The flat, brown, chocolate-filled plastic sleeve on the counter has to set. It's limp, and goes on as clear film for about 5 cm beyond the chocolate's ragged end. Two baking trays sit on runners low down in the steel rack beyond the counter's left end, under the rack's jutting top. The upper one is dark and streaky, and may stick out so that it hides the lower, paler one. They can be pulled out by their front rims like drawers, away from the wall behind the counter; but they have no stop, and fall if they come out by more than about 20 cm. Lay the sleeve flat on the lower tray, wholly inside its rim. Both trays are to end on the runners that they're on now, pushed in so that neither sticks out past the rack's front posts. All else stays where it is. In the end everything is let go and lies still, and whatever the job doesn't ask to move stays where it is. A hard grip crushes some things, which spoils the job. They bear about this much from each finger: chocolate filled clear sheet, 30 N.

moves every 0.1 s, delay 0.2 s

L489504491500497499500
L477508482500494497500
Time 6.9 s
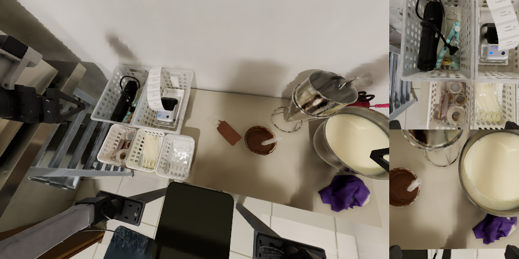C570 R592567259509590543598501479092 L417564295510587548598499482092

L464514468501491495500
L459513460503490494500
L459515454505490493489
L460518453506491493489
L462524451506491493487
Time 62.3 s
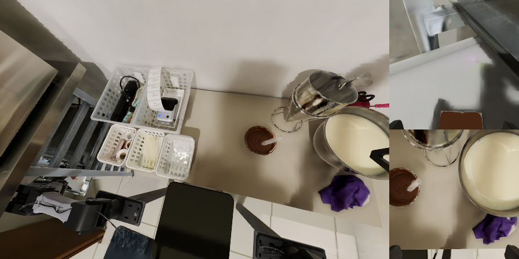C570 R592567259509590543598501479092 L259703263431547555561499579088

hold
L498497499
L498497499
L493496492504499502500
L489494484509498502500
L484491473514496500500
L481486463519496499500
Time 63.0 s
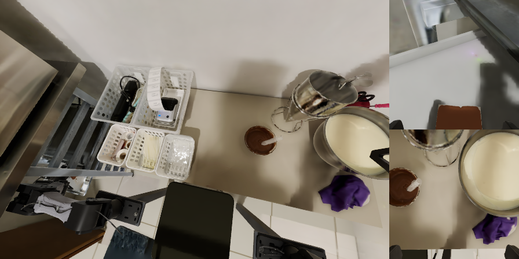C570 R592567259509590543598501479092 L259705262431548554561498579088

L482480458522495495493
L486479457524495491493
L495484461524496485481
L501490464525496482485
L510500469524495478477
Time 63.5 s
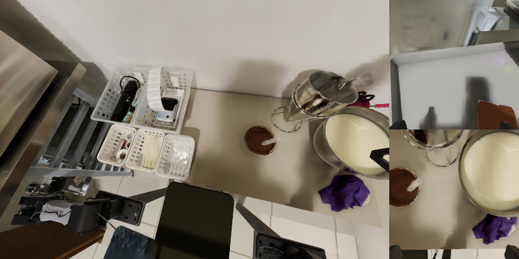C570 R592567259509590543598501479092 L254703244427541554550479584078

L514505472523495477484
L517509479521495477491
L519511484518495478500
L519512491515496480500
L520512496512497482500
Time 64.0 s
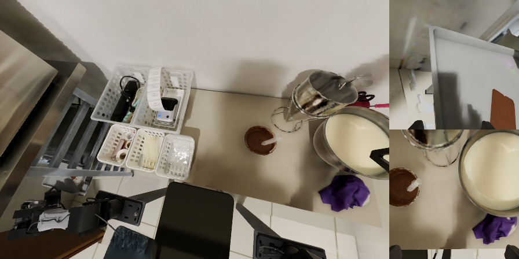C570 R592567259509590543598501479092 L257707230431546555530449581051

L516508499509499486500
L512503500507499490500
L504494499506500495500
L501491499505501497500
L496486499504501500500
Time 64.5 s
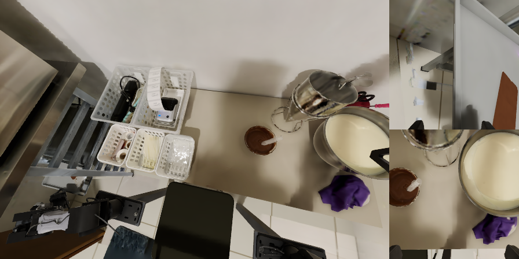C570 R592567259509590543598501479092 L265714228437555556514438577051

L495485499504501501500
L494484500503502501500
L494484500503502501500
L494485500503502501500
L493485499502501502500
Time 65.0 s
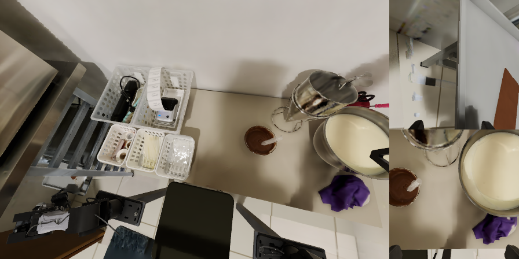C570 R592567259509590543598501479092 L266715227439555556512436576051

L492485499
L491486499
L492488500
L495492500
L498498500
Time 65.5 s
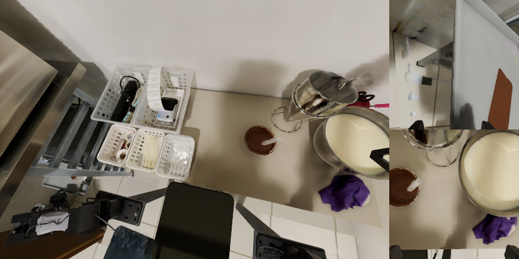C570 R592567259509590543598501479092 L265713227439554558512434574051

L501502501
L502504501
L502504501
L502504501
L502504501
L502504501
L502503501
L502503501
L501503500
hold
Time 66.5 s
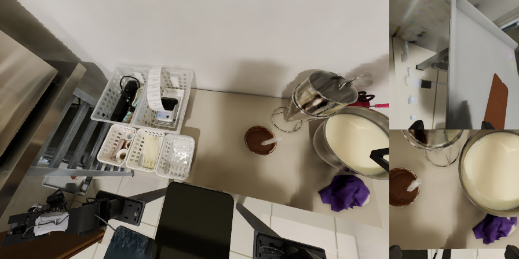C570 R592567259509590543598501479092 L264711227439553558513434574051

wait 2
L500504502
L500507505
L501511507
L501515508
L504520511
L508525513
L508525511499498499500
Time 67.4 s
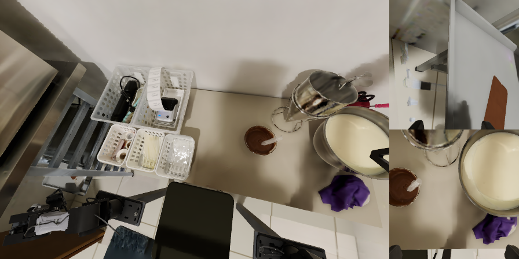C570 R592567259509590543598501479092 L263711228438552558514434574051

L506521508
L503515504
L501511502
L500509500
L501510501
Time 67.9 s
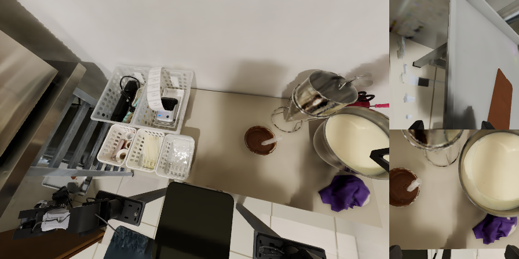C570 R592567259509590543598501479092 L265715231439553559513433573051

L501510501498499500460
L502511501498499500460
L504511501499499499476
L504508502500500499495
L503506501
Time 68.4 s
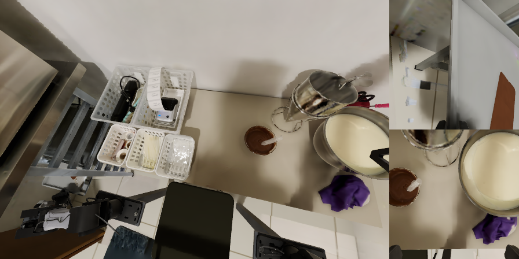C570 R592567259509590543598501479092 L264716231437552557513434574011

L503505501
L503504501
L503504501
L503504501
L503504501
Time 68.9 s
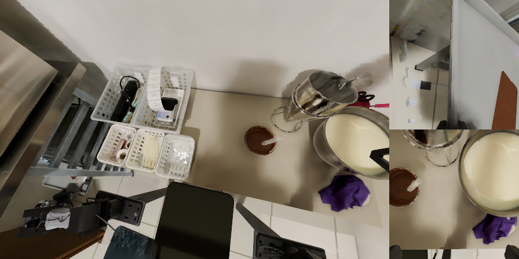C570 R592567259509590543598501479092 L264717231437552557513434574010

L503504501
L503503501
L503503501
L503503501
L503503501
L503503501
L503503501
L503503501
L503503501
L503503501
L503503501
L503503501
L503503501
L503503501
L503503501
L502502501
L503503501
L503503501
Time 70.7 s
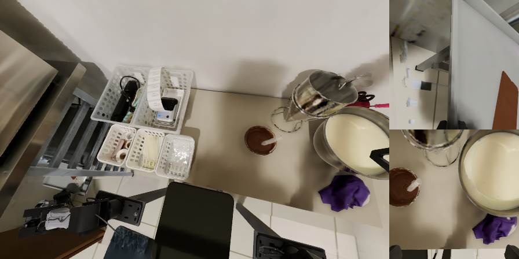C570 R592567259509590543598501479092 L264717231436552557514435574010

L502502501
L502502501
L502502501
L502502501
L502500504
L503499507
L504498513501501499500
L501493518
L497487524502502502500
L494482530502503503500
L495482539502504504500
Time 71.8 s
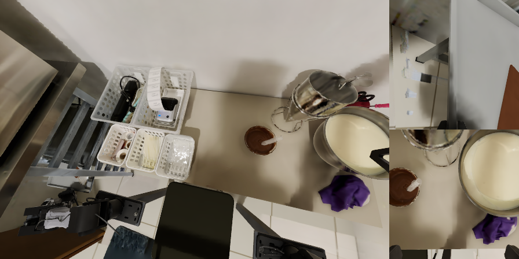C570 R592567259509590543598501479092 L269721233438555556509434574009

L496482546503505504500
L498483549504505504500
L499484550504506504500
L501486546504506503500
L502487542504505502500
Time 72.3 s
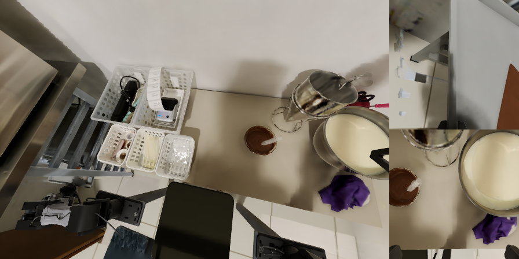C570 R592567259509590543598501479092 L269720241437555555508434575009

L503489538504505502500
L503490535505505501500
L500500500500500500500
L500500500
hold
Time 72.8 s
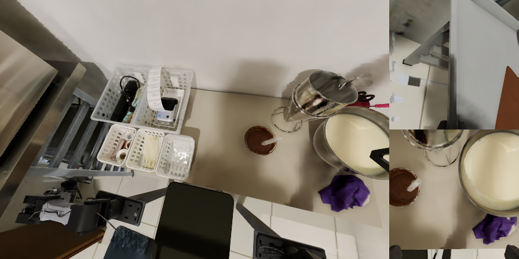C570 R592567259509590543598501479092 L269718248436553555511435575010

L501499501
L501498500
L501497500
L501498500
L501498500
L501498500
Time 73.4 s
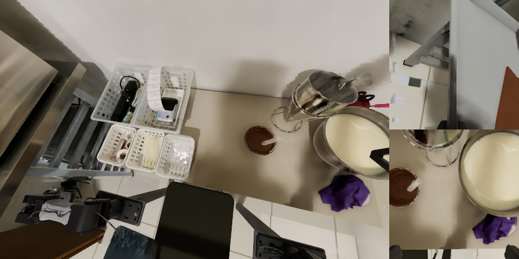C570 R592567259509590543598501479092 L269718248436553555511436576010

L501498500
L501497500502501499500
L501496499502502499500
L500495498503502499500
L500493498504503499500
L499492497504504499500
L499491496505505499500
L498491494506506498500
L498490495507507498500
L498491495507507498500
L498491495507506499500
L499493496507505499500
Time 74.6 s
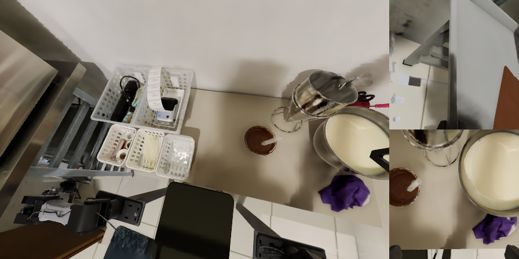C570 R592567259509590543598501479092 L268717248437554556513436576010

L500493496507504499504
L500494497507503499500
L500494497507503499500
L500494497507503499500
L500494497507503500500
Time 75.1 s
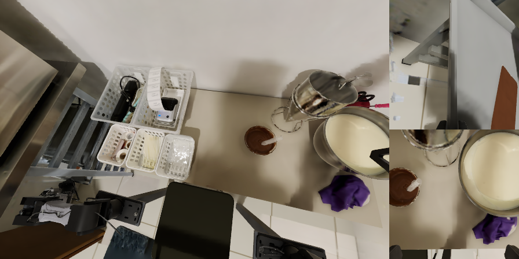C570 R592567259509590543598501479092 L268717248439554558514435575011

L501494497507503500500
L501494498506502500500
L501495499505502500500
L500495501503501500500
L499495502
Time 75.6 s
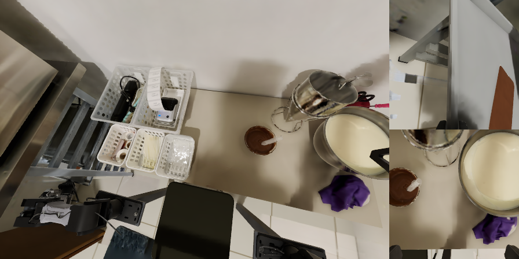C570 R592567259509590543598501479092 L269717246441553561514432572011

L498496503
L498496503
L498496503
L498496503
L498496502
L498496502
L498496502
L498496502
L498496502
L498496502
L498496501
L498496500
L498497500501500501490
L498497500
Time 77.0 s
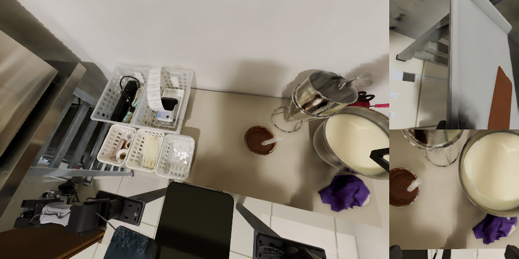C570 R592567259509590543598501479092 L269717246442552562514431571011

L497497500500500501504
L497496501
L498497501
L497497500500500502490
L497497499
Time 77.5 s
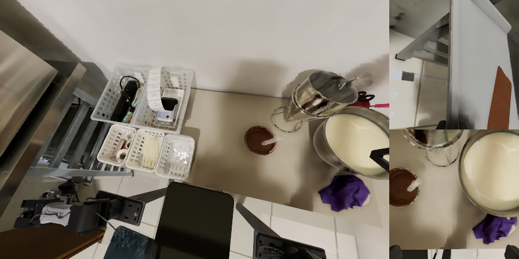C570 R592567259509590543598501479092 L269717246442552563513430570011

L497497499499500502504
L498497501
L499497503499501502490
L499496505
L500496508499501502504
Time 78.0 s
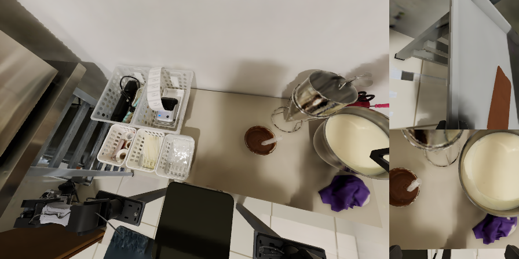C570 R592567259509590543598501479092 L269717246442552563513430570011

L501496511
L502495515499502502490
L502496519498503502490
L502496523498503501490
L503496526498504501490
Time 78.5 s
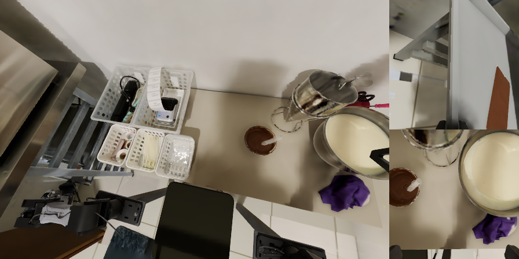C570 R592567259509590543598501479092 L270717247441551563513429569012

L504496528497504501490
L504496527497504501490
L503496526497504501490
L503496523498504501490
L503496521498503501490
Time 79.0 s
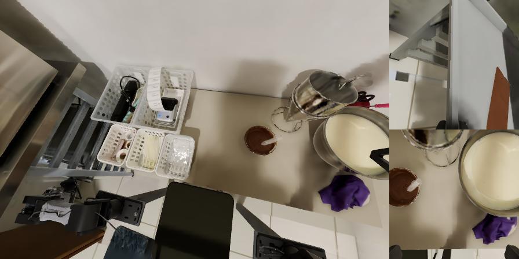C570 R592567259509590543598501479092 L271717251440551562513429569012

L502496517498503501490
L502496515497503501490
L502496514497504501490
L501496513497504501490
L501496513498504501490
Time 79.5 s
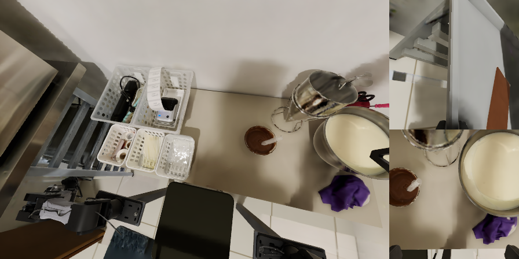C570 R592567259509590543598501479092 L271717254440550562513429569012

L501496513498504501490
L501496512498504501490
L501496510498503501490
L500496506498503501490
L500497504498503501504
L500497503499503501500
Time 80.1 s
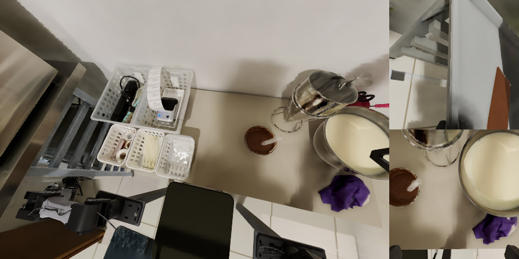C570 R592567259509590543598501479092 L271717256441551562513430570011

L500497503499503501490
L500497505499503501490
L500497507499503501490
L500498510499503501504
L501498512499503501500
